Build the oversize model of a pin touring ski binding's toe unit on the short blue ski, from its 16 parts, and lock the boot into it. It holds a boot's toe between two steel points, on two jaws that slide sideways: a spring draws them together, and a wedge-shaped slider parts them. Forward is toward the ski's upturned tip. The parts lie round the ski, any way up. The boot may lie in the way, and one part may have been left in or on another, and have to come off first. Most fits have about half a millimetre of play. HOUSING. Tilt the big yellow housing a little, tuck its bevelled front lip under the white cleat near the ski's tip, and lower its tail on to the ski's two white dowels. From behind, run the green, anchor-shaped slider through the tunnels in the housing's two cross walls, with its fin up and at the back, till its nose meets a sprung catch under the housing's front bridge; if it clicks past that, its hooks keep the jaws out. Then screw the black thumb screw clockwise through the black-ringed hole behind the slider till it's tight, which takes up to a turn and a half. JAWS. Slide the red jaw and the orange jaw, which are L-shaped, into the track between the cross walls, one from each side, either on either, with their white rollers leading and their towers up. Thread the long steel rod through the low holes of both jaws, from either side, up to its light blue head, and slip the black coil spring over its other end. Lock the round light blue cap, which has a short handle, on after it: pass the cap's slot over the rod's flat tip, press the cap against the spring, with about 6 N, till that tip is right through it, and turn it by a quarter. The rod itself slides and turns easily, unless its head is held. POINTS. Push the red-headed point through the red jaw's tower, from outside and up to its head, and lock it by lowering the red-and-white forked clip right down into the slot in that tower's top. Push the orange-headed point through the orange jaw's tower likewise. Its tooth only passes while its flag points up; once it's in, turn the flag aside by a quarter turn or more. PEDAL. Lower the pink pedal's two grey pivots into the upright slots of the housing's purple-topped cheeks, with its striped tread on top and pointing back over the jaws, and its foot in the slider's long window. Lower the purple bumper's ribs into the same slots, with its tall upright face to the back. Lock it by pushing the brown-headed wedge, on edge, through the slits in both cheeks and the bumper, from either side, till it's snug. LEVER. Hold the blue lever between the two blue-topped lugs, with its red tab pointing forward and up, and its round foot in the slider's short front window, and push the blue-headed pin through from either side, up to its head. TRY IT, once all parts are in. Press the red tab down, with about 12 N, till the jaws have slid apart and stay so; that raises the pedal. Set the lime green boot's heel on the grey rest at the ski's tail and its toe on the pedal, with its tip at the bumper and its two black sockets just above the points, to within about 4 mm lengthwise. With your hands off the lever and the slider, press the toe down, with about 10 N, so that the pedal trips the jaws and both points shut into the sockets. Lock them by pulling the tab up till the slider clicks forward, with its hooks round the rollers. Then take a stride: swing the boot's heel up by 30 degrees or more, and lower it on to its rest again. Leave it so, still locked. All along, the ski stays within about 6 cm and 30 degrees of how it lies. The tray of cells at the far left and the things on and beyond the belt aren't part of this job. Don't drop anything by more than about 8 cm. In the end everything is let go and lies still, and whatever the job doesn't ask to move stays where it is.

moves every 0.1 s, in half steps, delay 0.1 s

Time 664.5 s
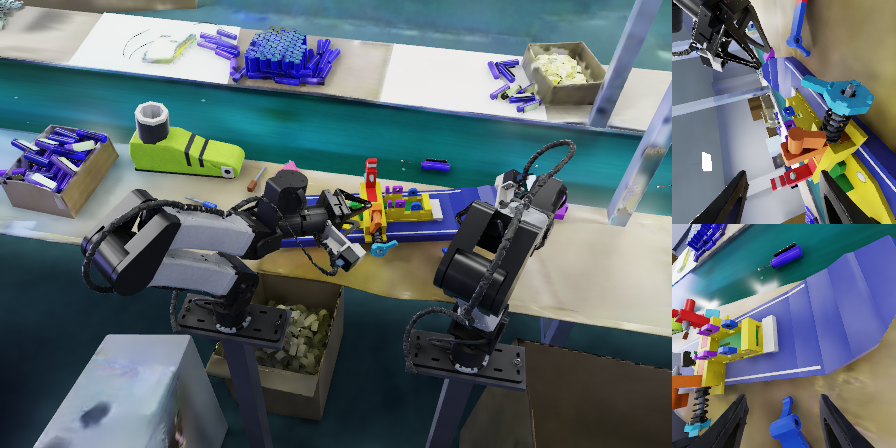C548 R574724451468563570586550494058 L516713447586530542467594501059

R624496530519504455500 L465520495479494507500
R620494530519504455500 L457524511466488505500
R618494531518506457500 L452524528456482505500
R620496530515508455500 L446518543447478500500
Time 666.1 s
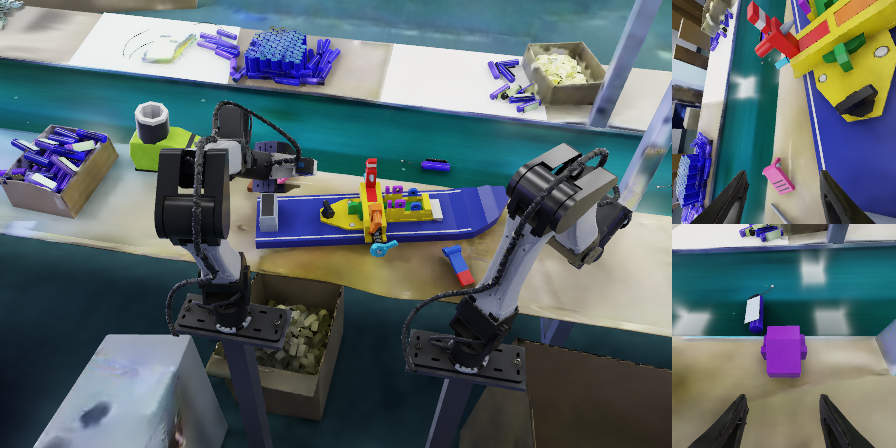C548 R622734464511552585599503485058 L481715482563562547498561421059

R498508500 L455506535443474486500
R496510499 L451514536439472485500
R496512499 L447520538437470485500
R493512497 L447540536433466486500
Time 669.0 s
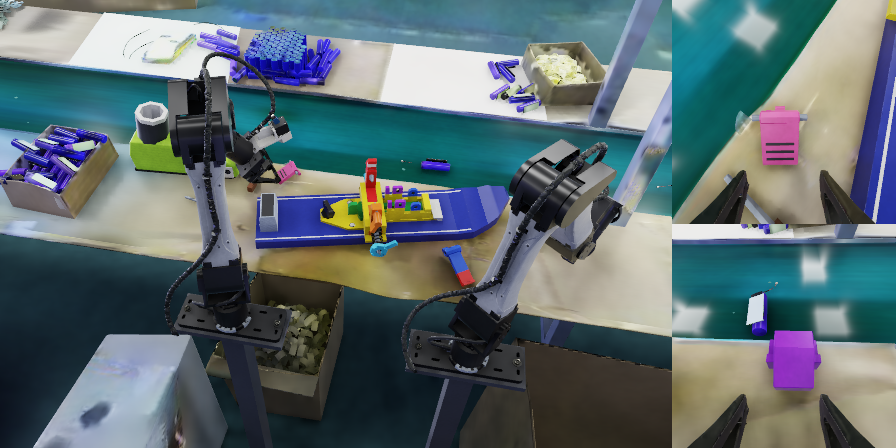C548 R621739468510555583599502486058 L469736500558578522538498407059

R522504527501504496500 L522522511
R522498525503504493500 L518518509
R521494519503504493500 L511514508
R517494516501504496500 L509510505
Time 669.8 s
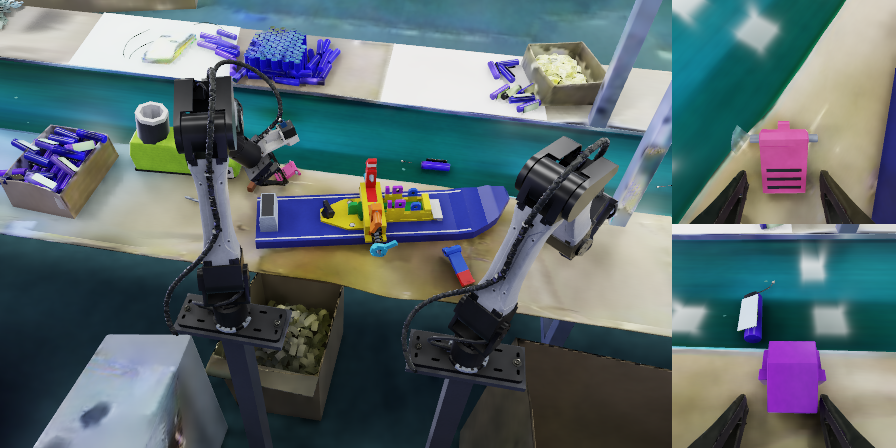C548 R622740472512555583599501485058 L472739502558578524539499408059

R513496508 L504504497
R511496504 L504502499
R507496503
hold
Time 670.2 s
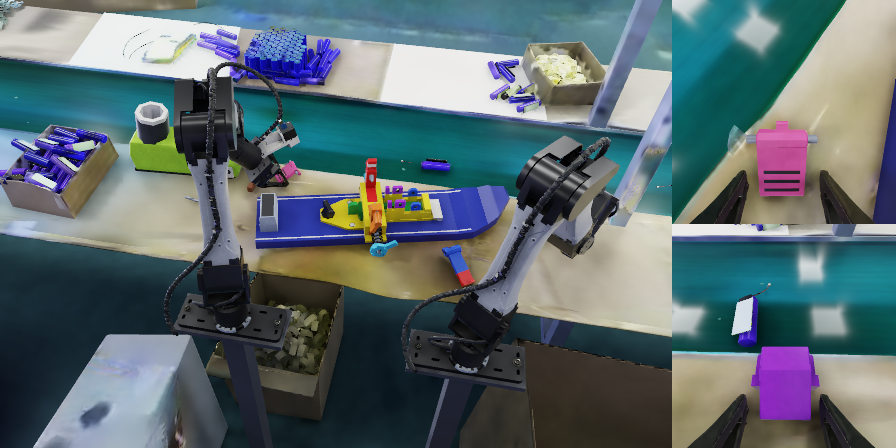C548 R623740473513555583599500484058 L472740502559577524539499408059

hold
hold
hold
R500500498500500500460 L500500500500500500460
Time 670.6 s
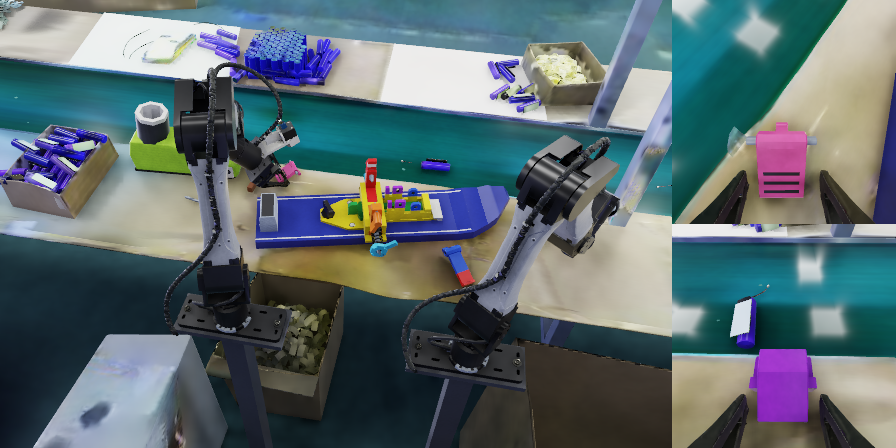C548 R624740473513554583599500484058 L473739502559577524539499408059

R500500498500500500460 L500500500500500500460
R500500500500500500461 L500500500498500500460
R500502498500500500467 L500500500498500500468
R500502498500500500467 L500500500500500500468
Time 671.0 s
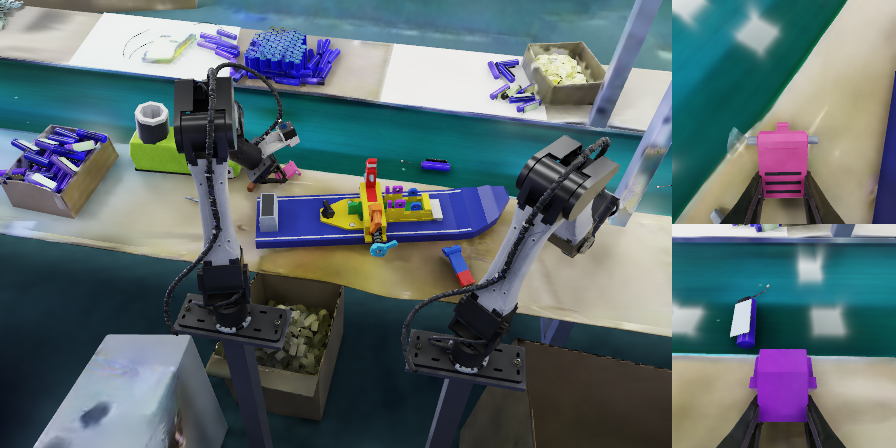C548 R624740473513554583599500484034 L473739502560577524539499408033

R500502498500500500467 L498500500500500502468
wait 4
R500490500 L498486500
R500478500 L498474500
R500464498498502502490 L498454500501502504490
R500450498497506507490 L499434504501502506490
R500438500494514513490 L501408506504506514490
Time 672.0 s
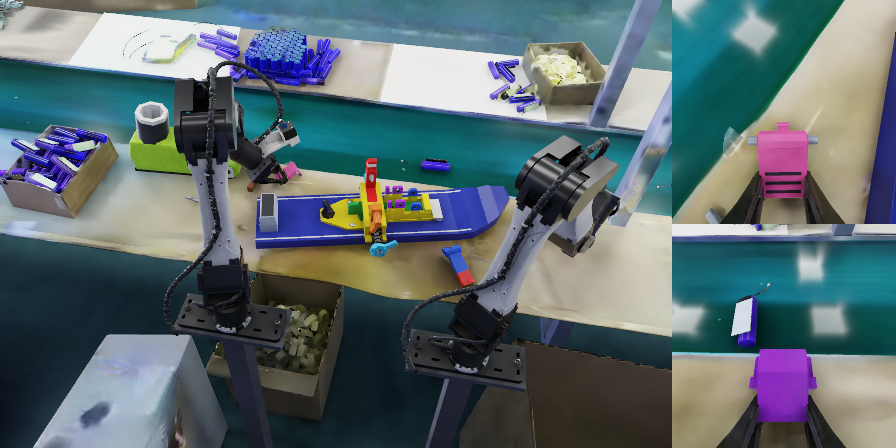C548 R623739472513557582599502483034 L473738501560577521539495408033

R501432504491520520490 L502390502505508517490
R497430505484528529490 L505370495504510524490
R492434499479532536490 L504362485500512526490
R487434494474538542490 L507358477495512531490
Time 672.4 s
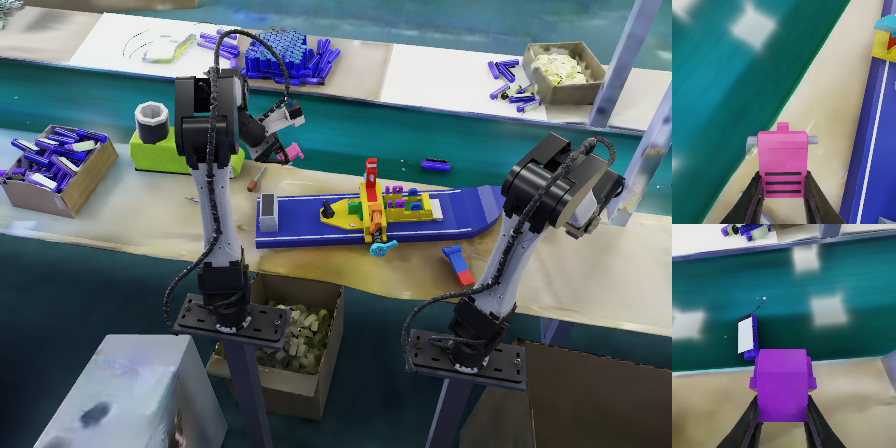C548 R624729474515562577596511473034 L475721504554582520535500406033

R484438486472542545490 L507358467493512533490
R479440483469544549490 L530368443489512536490
R474442478469544549490 L551378421488514538490
R466444477469544549490 L580416399486512541490
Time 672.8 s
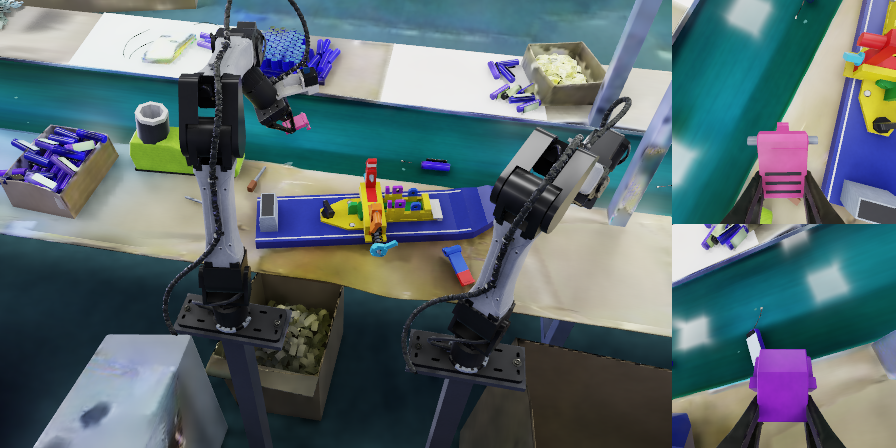C548 R623718475514575564583526451034 L485699500541590514523504403033

R460446474469544547490 L597446390486510543490
R447452472467544550490 L600474388488506542490
R439458473467544550490 L598482400492502542490
R425470471462550556490 L594486415498498541490
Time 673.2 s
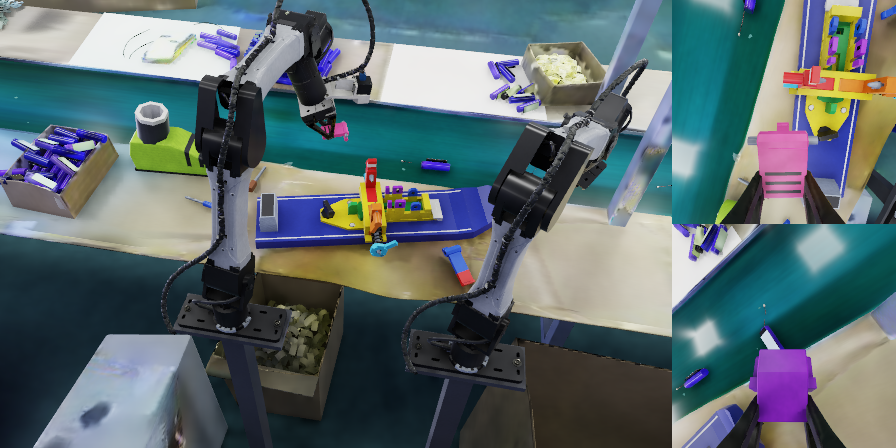C548 R618708476510583555568535435034 L505695483526596503511501401033

R411486471457554563490 L594496425498496541490
R402494468453558566490 L576532442498496539490
R398492465452560568490 L556560453496496539490
R403488462453558564490 L522574474497494535490
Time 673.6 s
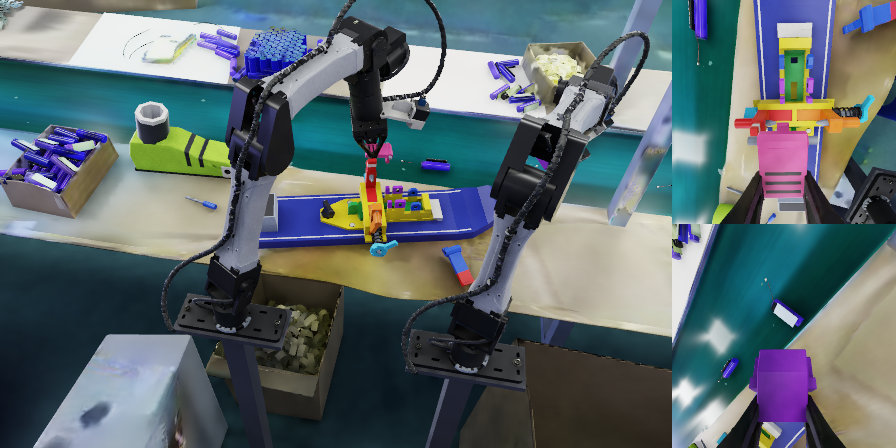C548 R606705476496592539539537416034 L524699470509600500503499400033

R407486464457556561490 L507576493501494530490
R400482465457558563490 L495566505505494519490
R390478468454560570490 L494558511506496513490
R391476472456556567490 L496544515509498507490
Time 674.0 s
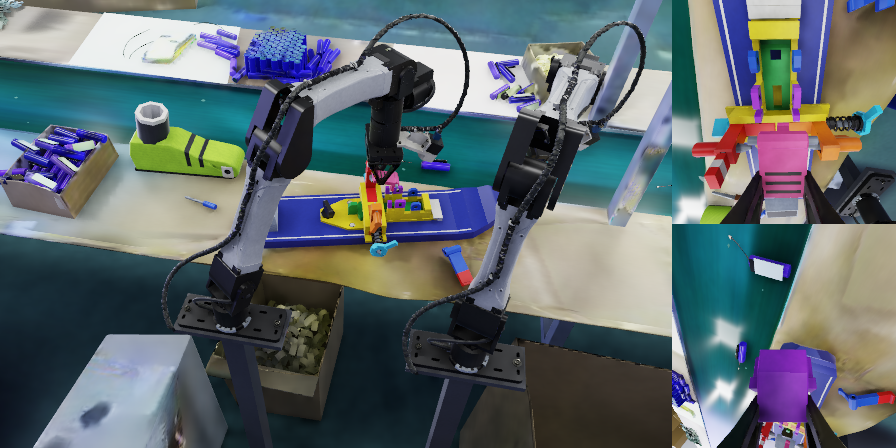C548 R594703475479594525505527404034 L525711467496600496505496400033

R395476474457554565490 L502534516509498503490
R411480471464544554490 L502522514508498501490
R425482473468536545490 L500510514508498501490
R446484478479524532490 L498504512506498501490
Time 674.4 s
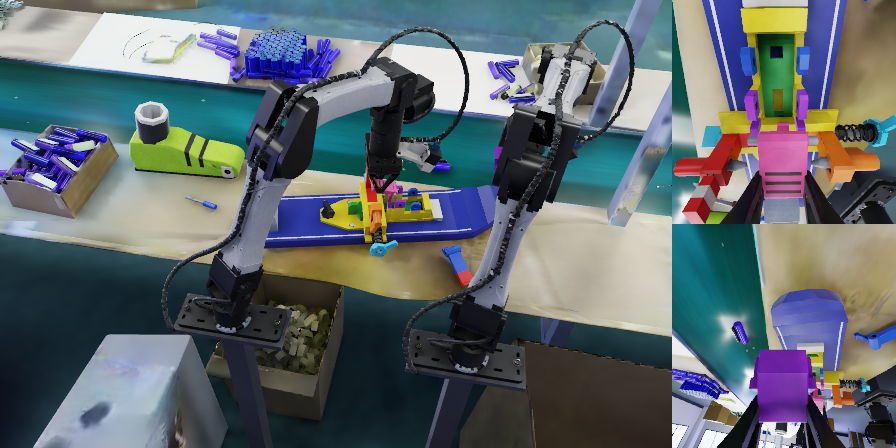C548 R583701474461590519478511403034 L525715468496600498505498400033

R463488481483514521490 L496500511506500501490
R475490484488506514490 L495500509
R479492483490502512490 L495500509
R481492485491502509490 L495498507
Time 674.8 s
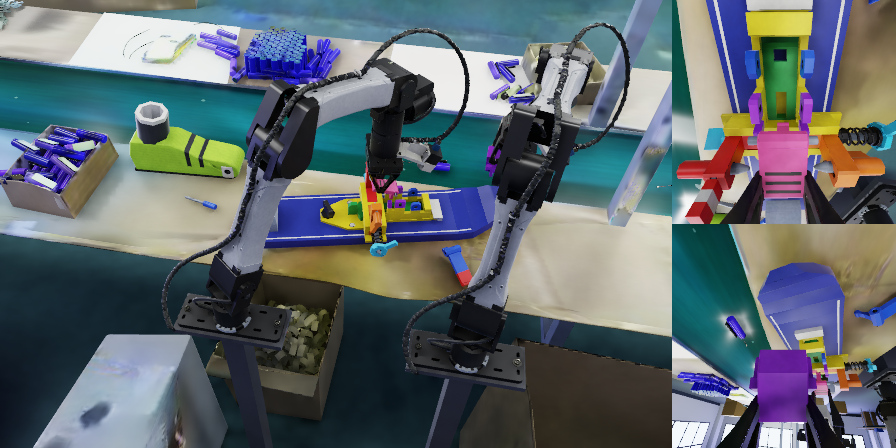C548 R581700474457588518471506404034 L525715469496600499505499400033

R481490485493500509490 L495498505
R484490486493500507490 L496498503
R488492490495500505490 L498498502
R493496493 L500496502
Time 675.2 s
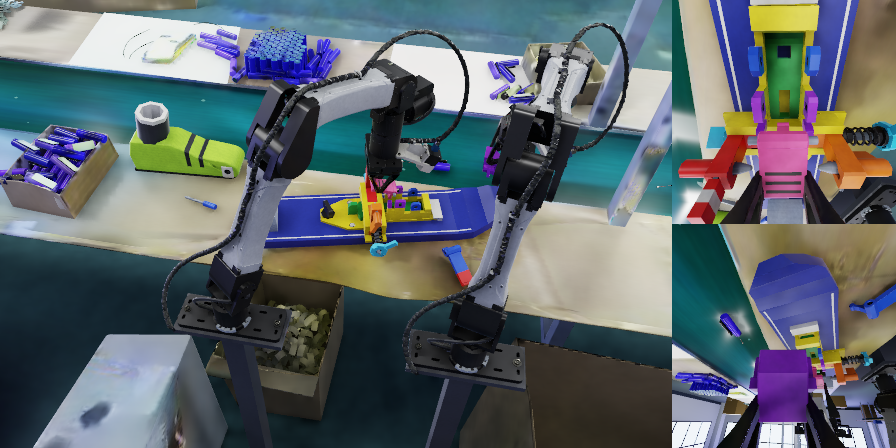C548 R579699473454587516471503404034 L525716469495600500505500400033

R497500496 L500496500
L500496500
L500496500
L500496500
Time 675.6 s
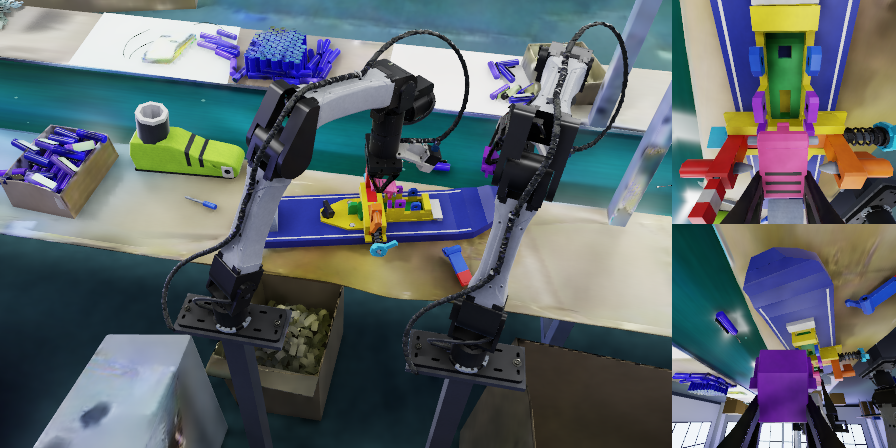C548 R579699472454587515471501404034 L525716469495600500505500400033

L500496498
L500496498
L500496500
L500496500
L500496500
L502496500
L500496500
L500496500
L500496500
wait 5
L500504498500498502490
L499510496
L499512496
L498514498
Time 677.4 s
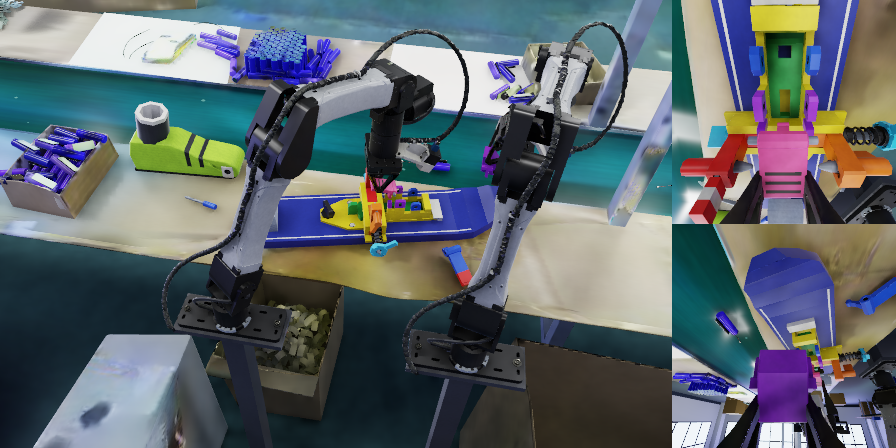C548 R579699472454587515471501404034 L524716469495600500505500400033

L502508500
L502506500
hold
hold
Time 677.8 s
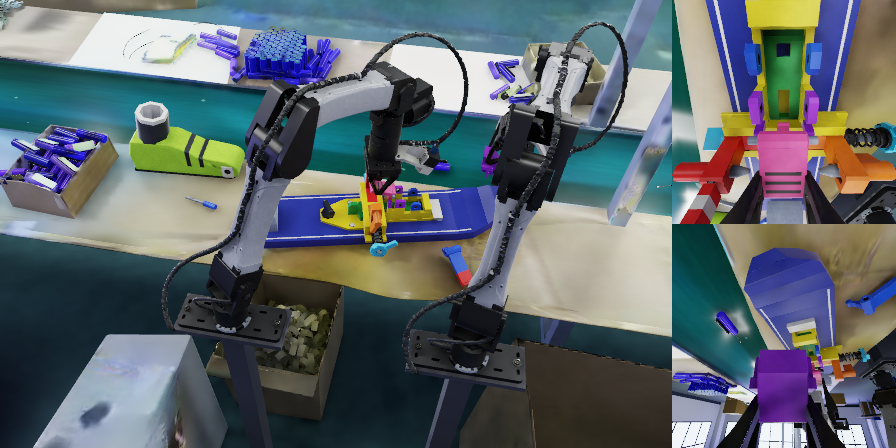C548 R579699472454587516471501404034 L525717469495600500505500400033

hold
hold
hold
L502502498500500502490
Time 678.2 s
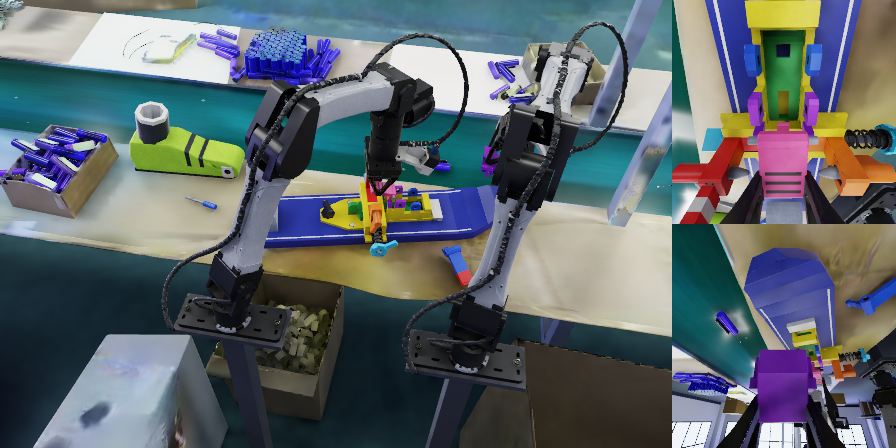C548 R579699472454587516471501404034 L525717468495600500506500400033

L500502500
L500504500
L500504500
L500506500
L500508500
L500510500
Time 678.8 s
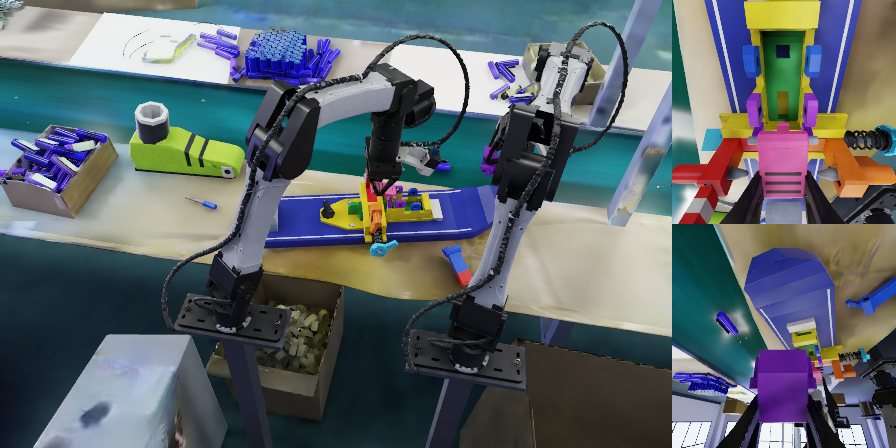C548 R579699472454587516471501404034 L525717468494600501506501400033

L500512500
L500514500
L500518500
L500520500498500502490
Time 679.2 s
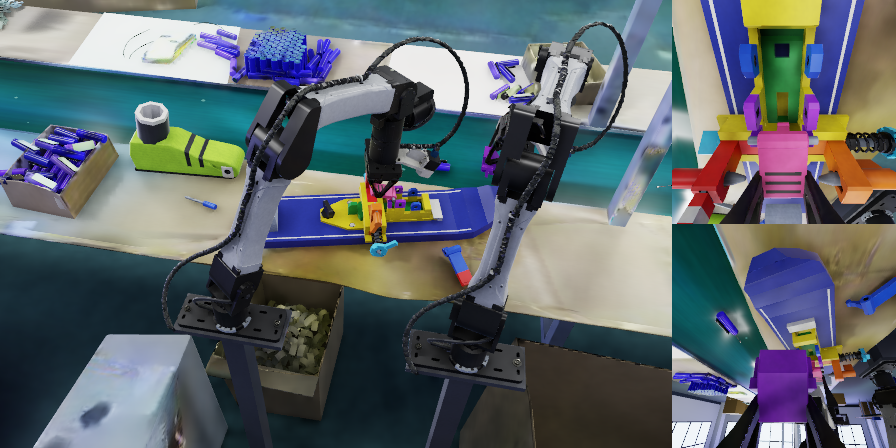C548 R579699472454587516471501404034 L525719468494600501506501400033

L500514500
L500516498
L500522498
L500522498
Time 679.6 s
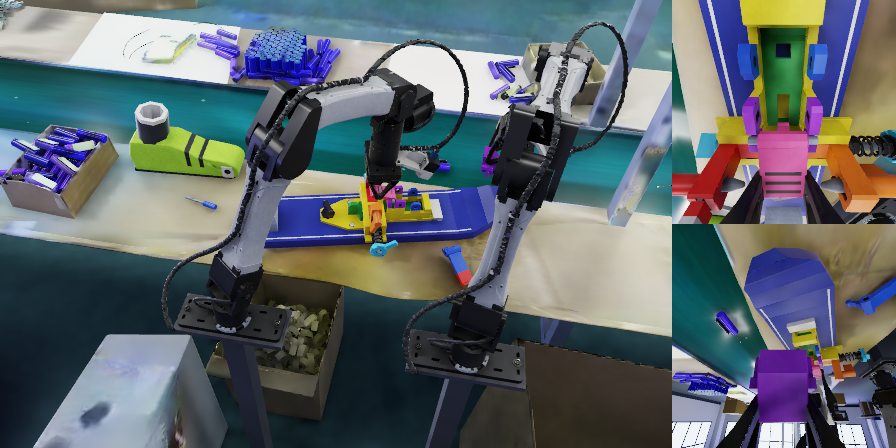C548 R579699472454587516471501404034 L525721468494600501506501400033

L498522498
L498524498
L498522498
L500524498
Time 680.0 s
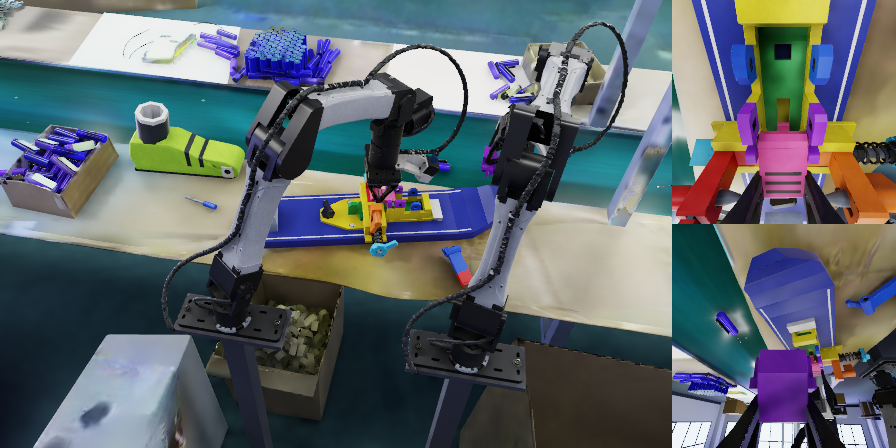C548 R579699472454587515471501404034 L525723468494600501506501400033

L498524498
L498524498
L498520498
L498516498
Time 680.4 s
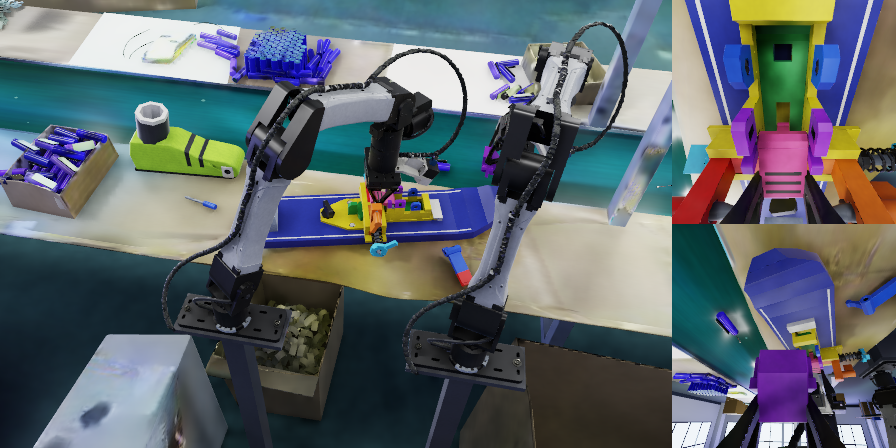C548 R579699472454587515471501404034 L525724468495600501506501400033

L498514498
L498512498
L498512498
L498512498
L498512498
L498512498
L498510498
L498506498
